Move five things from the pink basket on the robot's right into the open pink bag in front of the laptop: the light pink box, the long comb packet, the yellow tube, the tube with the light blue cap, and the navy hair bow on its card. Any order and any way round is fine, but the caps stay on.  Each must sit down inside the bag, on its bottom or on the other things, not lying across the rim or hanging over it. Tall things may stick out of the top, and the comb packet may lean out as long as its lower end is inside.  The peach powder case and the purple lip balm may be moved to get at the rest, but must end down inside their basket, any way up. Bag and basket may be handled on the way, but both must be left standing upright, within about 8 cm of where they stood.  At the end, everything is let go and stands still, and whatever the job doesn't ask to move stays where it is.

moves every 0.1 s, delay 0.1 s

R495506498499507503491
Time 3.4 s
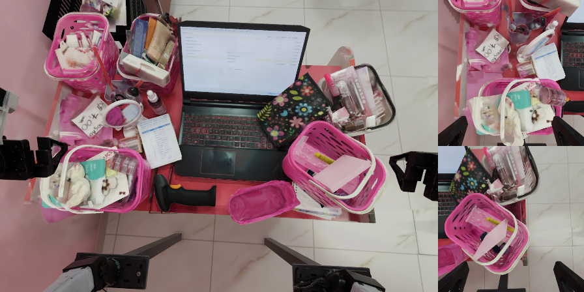C574 R588608268505587548600499492094 L407610276500589547600501496095

R490512495498514507491
R486517493498521510485
R486516492498525510490
R488515492499527510485
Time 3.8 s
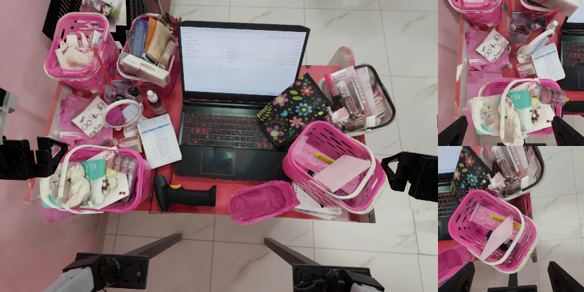C574 R584613266504590544598505481079 L407610276500589547600501496095

R489515493499528511490
R490516493499529511485
R489515493499529511490
R488515493500529510485
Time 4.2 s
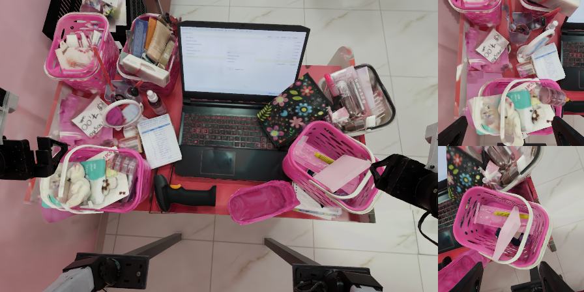C574 R580618264504592540591513461063 L407610276500589546600501496095

R488516493499530510490
R489521495499530510485
R491523497499529510490
R495518498500523507495
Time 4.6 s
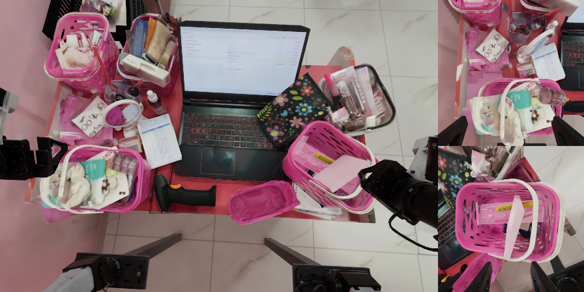C574 R573626262503594535575521437041 L407610276500589546600501496095

R499513502502516504500
R502510505503510502500
R503511506502507500500
R502511505502505500500
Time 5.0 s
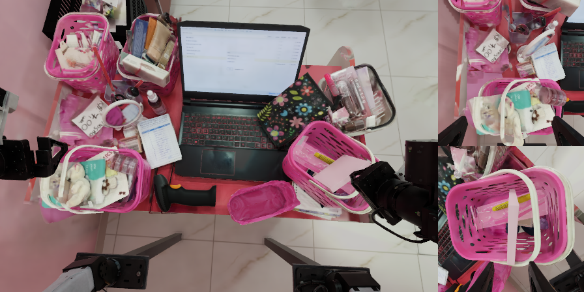C574 R572631262503594533564524427039 L407610276500589546600501496095

R503509505502504499500
R503508504501503499500
R502507504
R503507503
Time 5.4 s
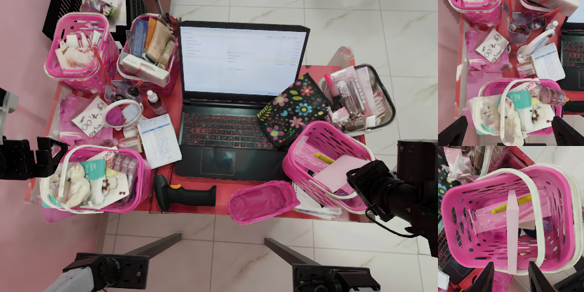C574 R572635263503594534561525425039 L407610276500589546600501496095

R503508502
R503506501
R503503501
R503502500
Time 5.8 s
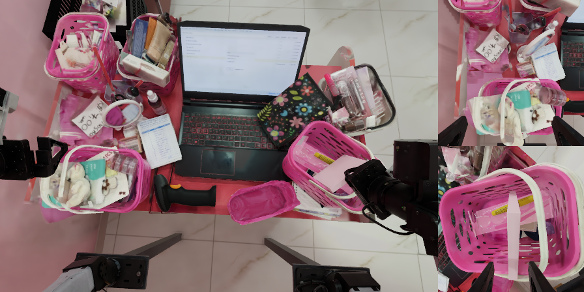C574 R572637264503594535561526425039 L407610276500589546600501496095

R503502499
R503502499
R503502498
R502501498
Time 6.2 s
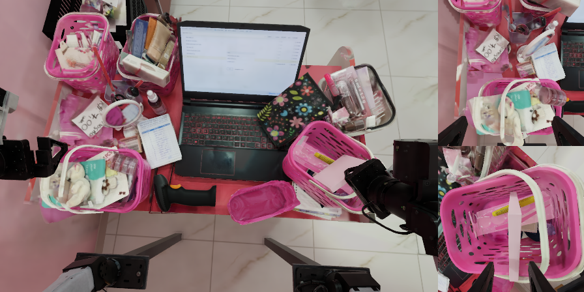C574 R572637264503594535561526425039 L407610276500589546600501496095

R502501499
hold
hold
hold
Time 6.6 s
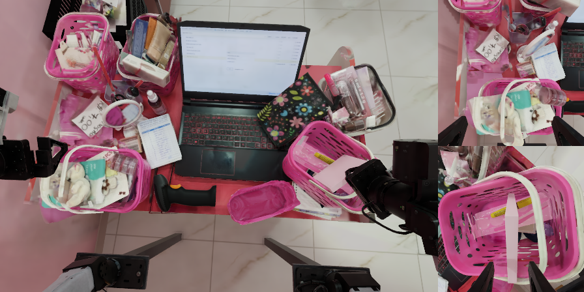C574 R573637264505594535560525424039 L407610276500589546600501496095

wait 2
R500506502500500500495
R500511503500500500495
R500513505500500500493
R500508506
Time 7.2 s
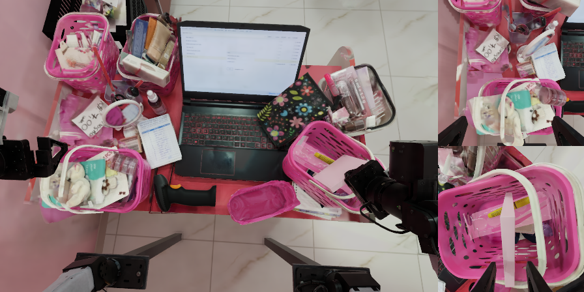C574 R573640264505594533560524424033 L407610276500589546600501496095

R500505508502499500492
R501506508502499500494
R501508508
R501508508
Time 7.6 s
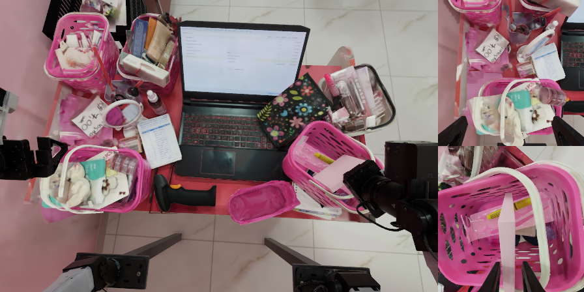C574 R573642265505594534560524424025 L407610276500589546600501496095

R501508508
R501506507
R501503506
R500501505
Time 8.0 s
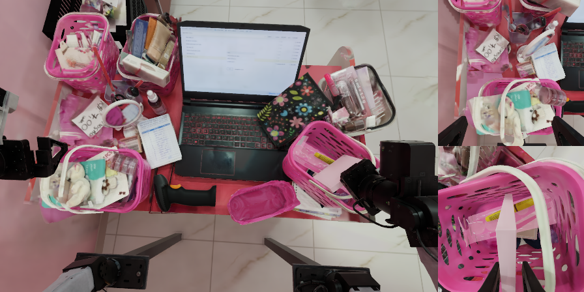C574 R573644266505594534560524424025 L407610276500589546600501496095

R500500504501499500495
R500500503500499501495
R501500503500499500492
R500500503500499500492
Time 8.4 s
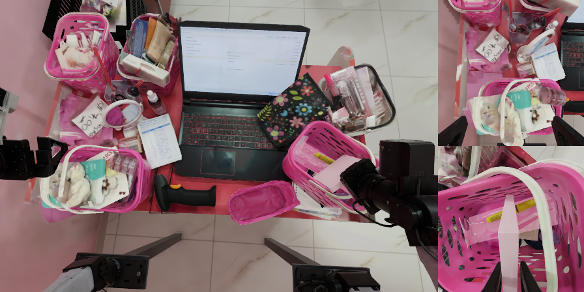C574 R573645266505594534560524424019 L407610276500589546600501496095

R500499502501499501492
R500498502501499501494
R499498501501499501495
R499498501
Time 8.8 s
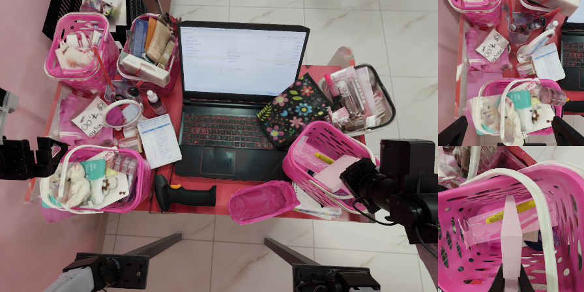C574 R573645267505594534561524424011 L407610276500589546600501496095

R499498501
R499498501
R499498501
hold
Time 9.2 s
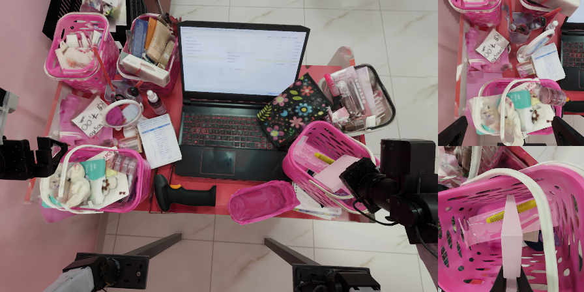C574 R573645267504594534561525425009 L407610276500589546600501496095

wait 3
R500486500
R500472500
R499455502500497499500
R498448502498494498500
R496454500496487495500
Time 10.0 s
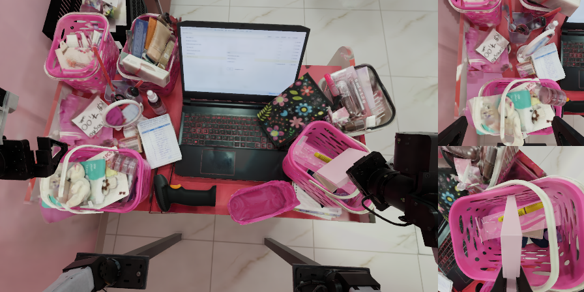C574 R572634269503592538562529427009 L407610276500589546600501496095

R495462498496481493500
R493474494495476491500
R491482492496473491500
R490487493497472491500
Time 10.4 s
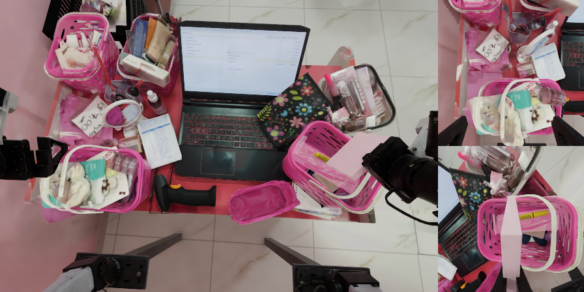C574 R572619272502591541574527439009 L407610276500589546600501496095

R490488495499471490500
R488488498500471490500
R487489499501471490500
R485492498501471491500
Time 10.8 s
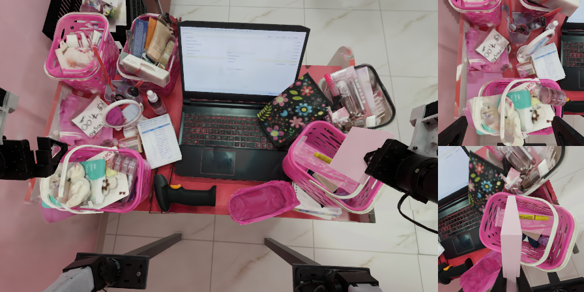C574 R569613271499590543590520461009 L407610276500589546600501496095

R484493498501471491500
R482495497501471491500
R480496497501471491500
R478499496501471491500
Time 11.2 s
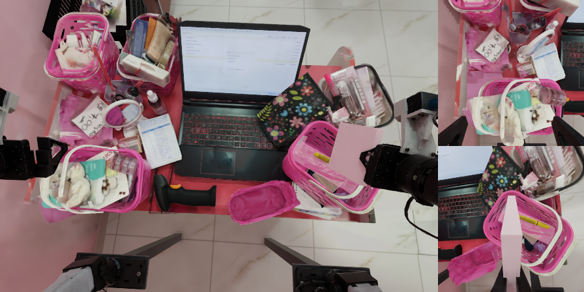C574 R566611271495589545598513484009 L407610276500589546600501496095

R477500495501471491500
R476502495501472491500
R475502494502472492500
R475503493502472492500
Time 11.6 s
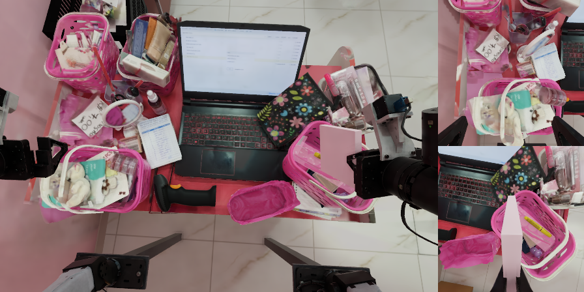C574 R558610270489589544599504517009 L407610276500589546600501496095

R475504493502472492500
R474505493502472492500
R474506492502473492500
R475508492501473492500
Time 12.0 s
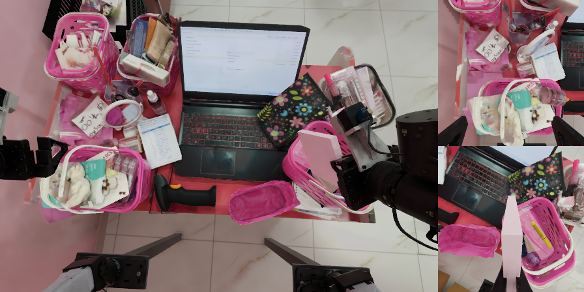C574 R550610268484589543590496543009 L407610276500589546600501496095

R476510492500472493500
R477511492499472493500
R477514491498472494500
R477516489496471495500
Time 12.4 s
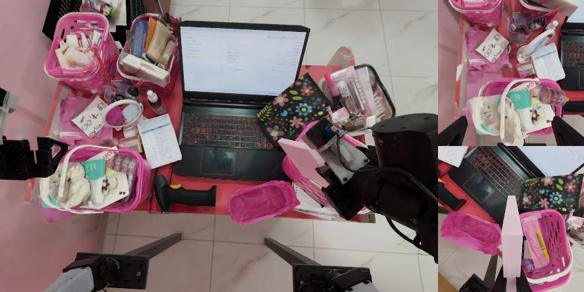C574 R544610266479589541577489563009 L407610276500589546600501496095

R478517486495471495500
R480518484493471496500
R481520481491470497500
R484521481490472498500
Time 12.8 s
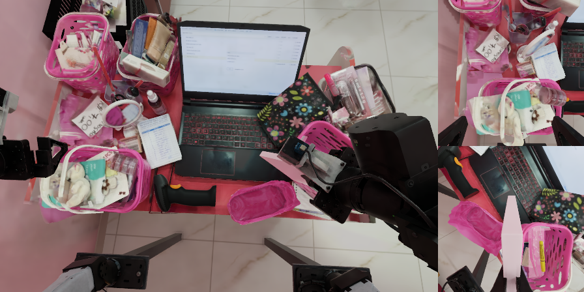C574 R537613263473591532553487584009 L407610276500589546600501496095

R486520481490475498500
R487518481491478499500
R490514484492484499500
R492513485492487499500
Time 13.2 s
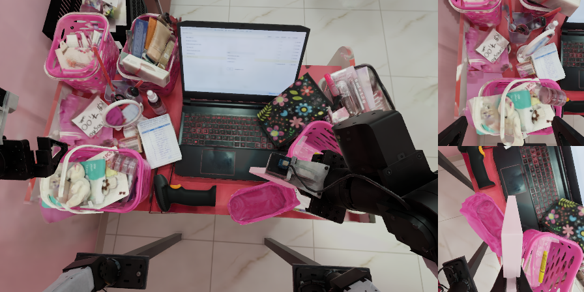C574 R534617260468593521533490594009 L407610276500589546600501496095

R493513486492488499500
R492513485492488499500
R492513485492487499500
R492513484491487499500
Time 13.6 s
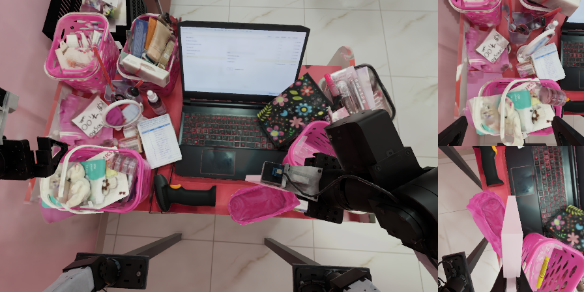C574 R532618259467593516523492597009 L407610276500589546600501496095

R494512486492490499500
R496510488493494499500
R497507489494496500500
R498507490494497500500
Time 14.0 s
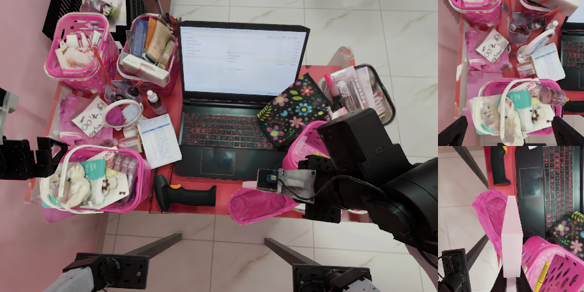C574 R531620258467594511515493599009 L407610276500589546600501496095

R498507490493498500500
R498507490493498499500
R499507491494499499500
R499506494496499499500
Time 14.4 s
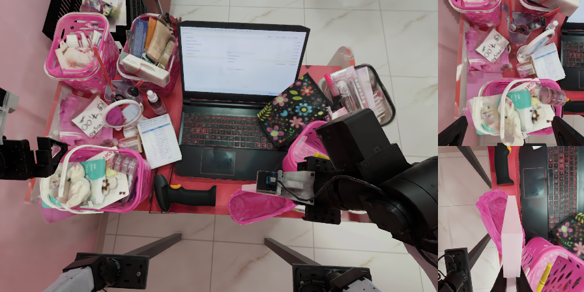C574 R531620256466594509514495599009 L407610276500589546600501496095

R500503497
hold
hold
hold
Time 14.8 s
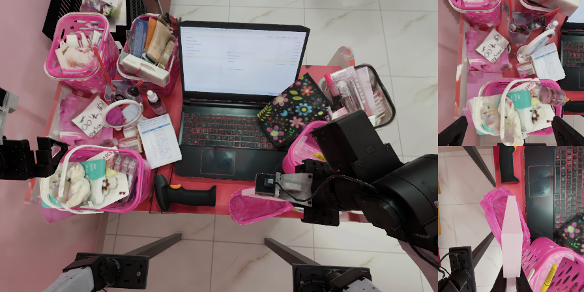C574 R530622255467594505513499599009 L407610276500589546600501496095

hold
R496508500500494496500
R492516499500487492500
R490524498500482487500
R493527499501481485500
R496529500502480484500
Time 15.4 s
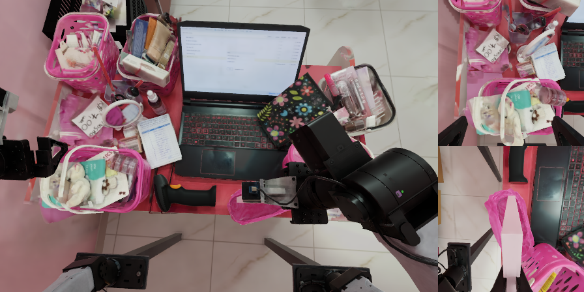C574 R526626253473596498499501600009 L407610276500589546600501496095

R497530502502480483500
R498535502499482482500
R500541503496483482500
R504542502492489483500
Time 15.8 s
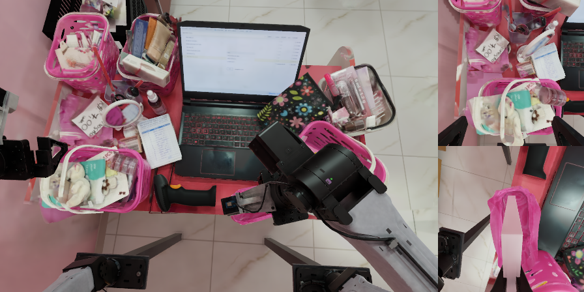C574 R523636252488599492479506598009 L407610276500589546600501496095

R507537502491493486500
R508530502492496489500
R508521501494497491500
R507517500497498494500
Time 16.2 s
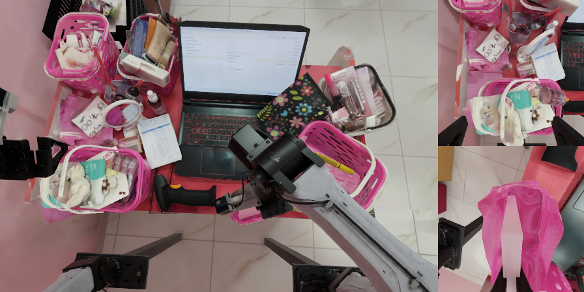C574 R522648252501598480473520594009 L407610276500589546600501496095

R508515500499499495500
R508514499500499496500
R507509500501500497500
R506508501501500497500
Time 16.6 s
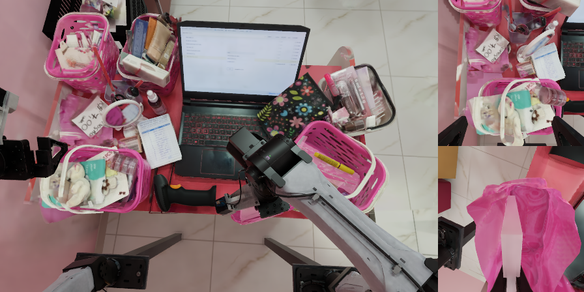C574 R523653251504597477473523593009 L407610276500589546600501496095

R506507501502500497500
R506508501501500497500
R506509500501500497500
R506507500501500497500
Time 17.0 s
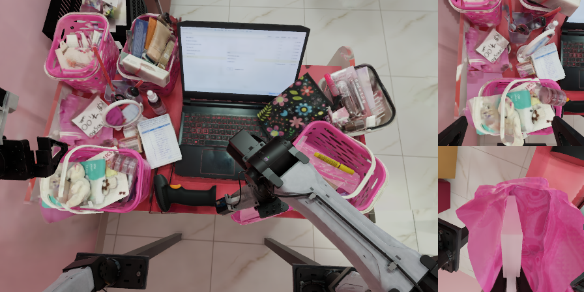C574 R523656251504597477473523593009 L407610276500589546600501496095

R506505500501500497500
R506502501501500497500
R506501500501500497513
R506500500501500497513
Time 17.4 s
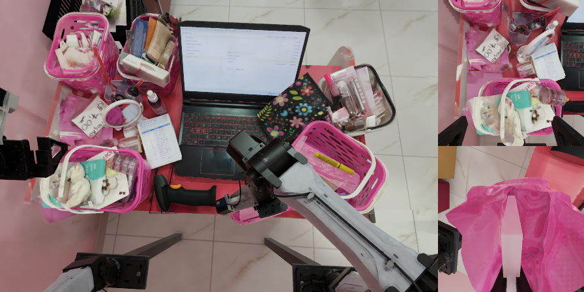C574 R523657251504597478473522594011 L407610276500589546600501496095

R507500500501500497508
R506500500501500497500
R505499499
R503499499
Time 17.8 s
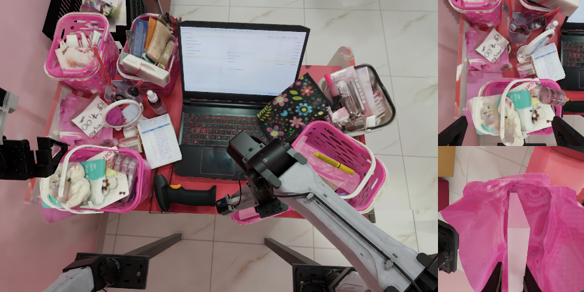C574 R524657252505597478473522594020 L407610276500589546600501496095

R502498499
R502498498
R501498498
R501498498
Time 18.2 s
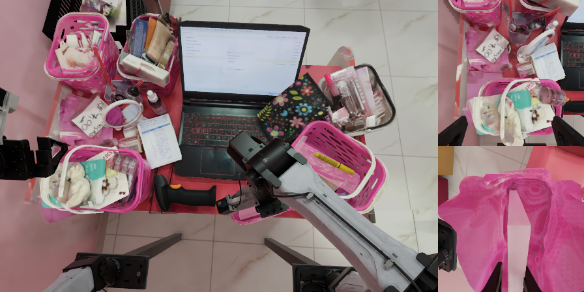C574 R524658252507597479473522594020 L407610276500589546600501496095

R500498499
R500498499
R500498500
hold
hold
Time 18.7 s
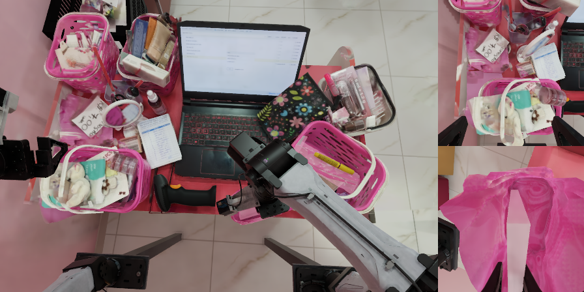C574 R525657251507597479473522594020 L407610276500589546600501496095

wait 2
R496489511
R493479522
R493466528501505507500
R497464526500509512500
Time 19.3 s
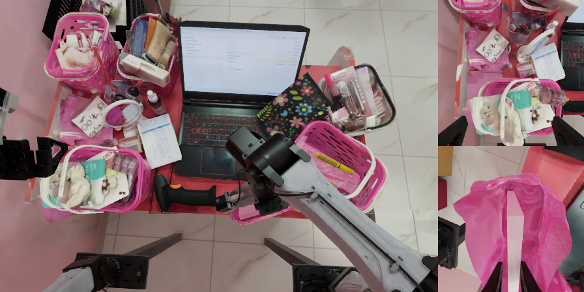C574 R522652255504598481473519594020 L407610276500589546600501496095

R513468517499515513500
R519470513500517513500
R527477509503518509500
R533483508504519506500
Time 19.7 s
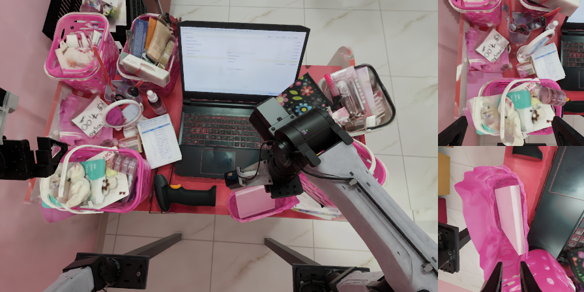C574 R528642262491598484487515598020 L407610276500589546600501496095

R528492505503516503500
R531498507503517500500
R533500509504518499500
R530500510505516499500
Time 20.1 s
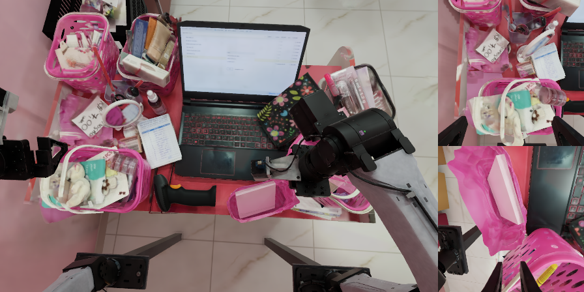C574 R539638263487599489505512599020 L407610276500589546600501496095

R535499514506517498500
R537499515507518498500
R534500515506516498500
R537500515507517497500
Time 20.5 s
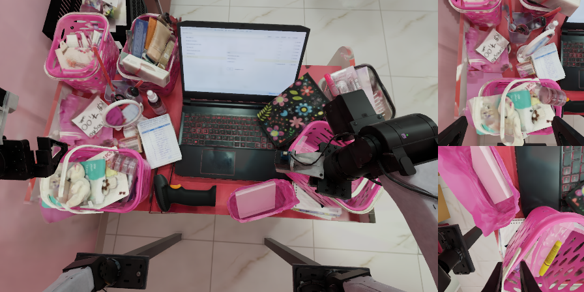C574 R551637264487599495524508597020 L407610276500589546600501496095

R538500517508518496500
R533502515507515496500
R534507519509515494507
R531512522510514493507
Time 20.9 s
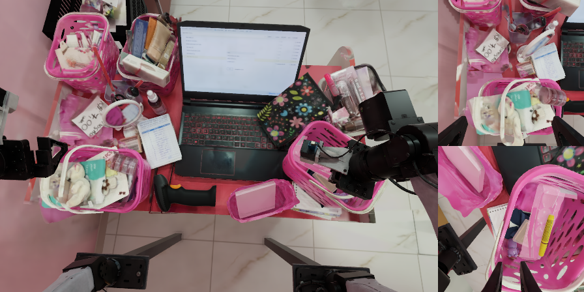C574 R562637266490600501542503591022 L407610276500589546600501496095

R530515523511513492500
R525515526511511492509
R520513526511508492509
R515512525511506493505
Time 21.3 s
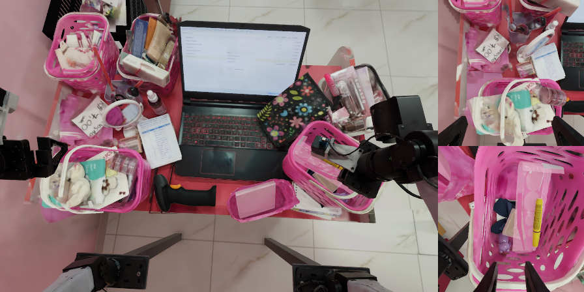C574 R570641268498600507551495586033 L407610276500589546600501496095

R513510523510505494500
R511508521509505495500
R511505520509505495500
R510505518508504496500
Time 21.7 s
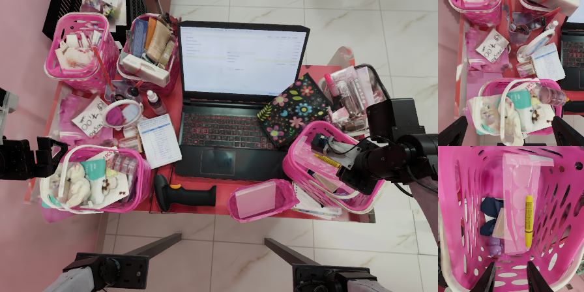C574 R573645271503599511554489583035 L407610276500589546600501496095

R510506517508504496500
R510506517507504496500
R508504516507503497500
R507501515506503497500
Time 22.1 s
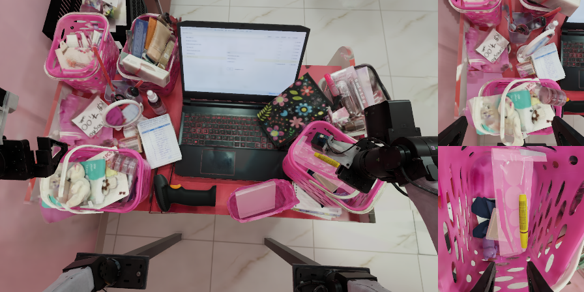C574 R574647272507599513556485582035 L407610276500589546600501496095

R505500513505502498500
R505500511505502499500
R504500511504502499500
R504500511504501499500
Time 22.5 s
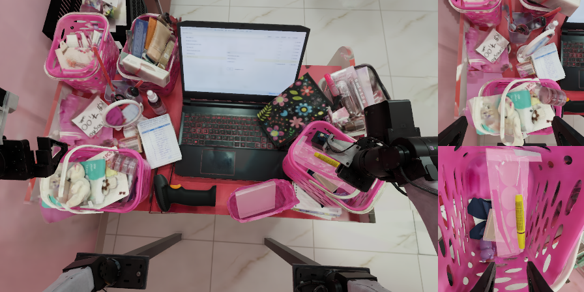C574 R575647274508599515556483581035 L407610276500589546600501496095

R503500509503501499500
R502500506
R501501504
R501501502
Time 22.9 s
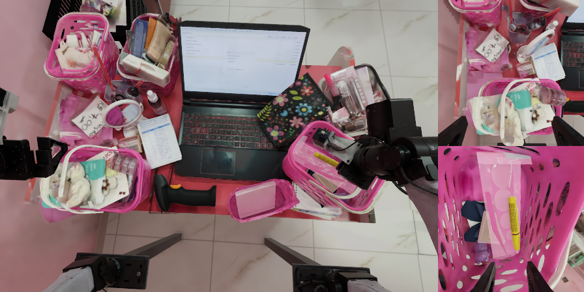C574 R575647276509598518557480580035 L407610276500589546600501496095

hold
hold
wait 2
R502516503
R504530506
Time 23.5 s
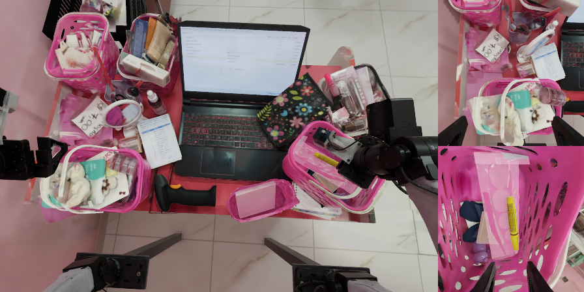C574 R576647276509598519557480580035 L407610276500589546600501496095

R504533506
R504534507500500500495
R504527510503499500495
R504525510503499500495
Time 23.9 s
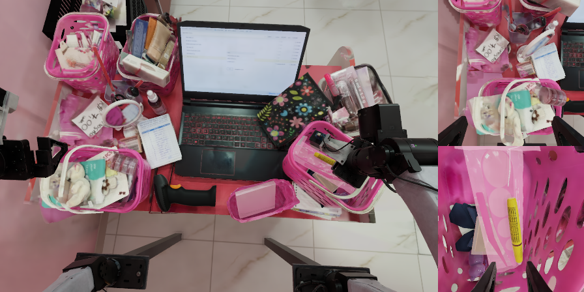C574 R577657277509598516559482579033 L407610276500589546600501496095

R503523509
R502516508
R501513506
R501512504
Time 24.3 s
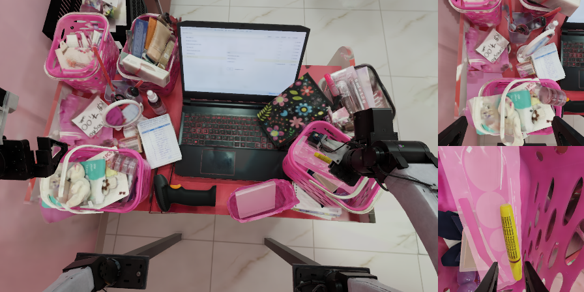C574 R578664279509598517559480578030 L407610276500589546600501496095

R500513502
R500510500
R500509500
R500509501
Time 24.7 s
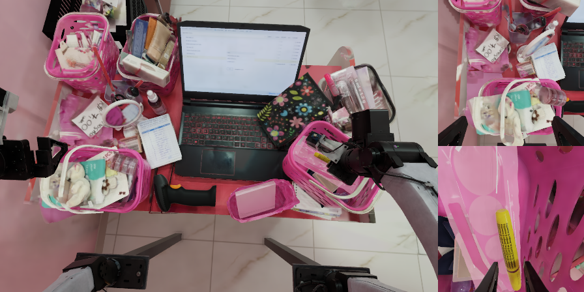C574 R579666280510598518559480578030 L407610276500589546600501496095

R501512500
R501513499
R500509499
R499505499
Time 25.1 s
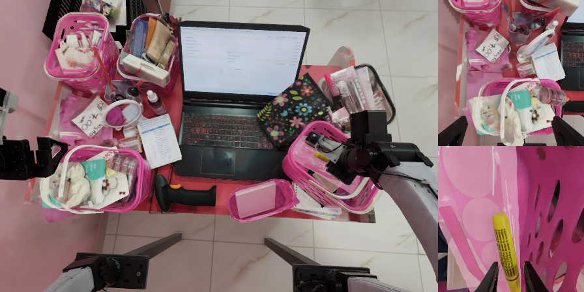C574 R579669281510598518559480578030 L407610276500589546600501496095

R499504499499498500495
R499503498499498500495
R499504498499498500495
R499503498499498500495
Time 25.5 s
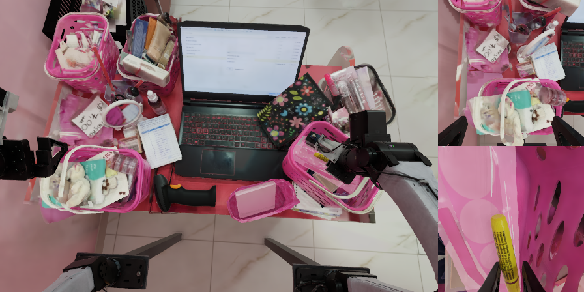C574 R579669281510598519559479578025 L407610276500589546600501496095

R499503498499498500495
R499502498499498500495
R499502498499499500495
R499501499500499500495
